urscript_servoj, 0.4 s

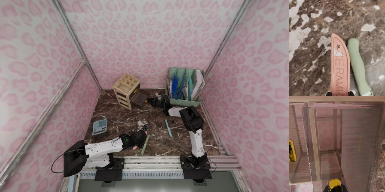R joints 25 126 72 42 -34 83, 483 20 133, 50 85 -16, -8 -14 -99, 13. L joints -62 70 33 -24 -12 -21, 158 79 64, 40 -32 -86, -61 -79 0, 18. Camera -93 40 898, 63 2 -77, 0 -100 -2
servoj([0.4356, 2.1950, 1.2528, 0.7390, -0.5970, 1.4499]) # right
rq_move(221) # right
servoj([-1.0819, 1.2142, 0.5691, -0.4225, -0.2152, -0.3720]) # left
rq_move(206) # left

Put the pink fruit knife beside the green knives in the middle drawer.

servoj([0.4384, 2.1732, 1.2412, 0.7077, -0.6243, 1.4414]) # right
rq_move(165) # right
servoj([-1.0750, 1.2155, 0.5571, -0.4183, -0.2047, -0.3597]) # left
rq_move(255) # left
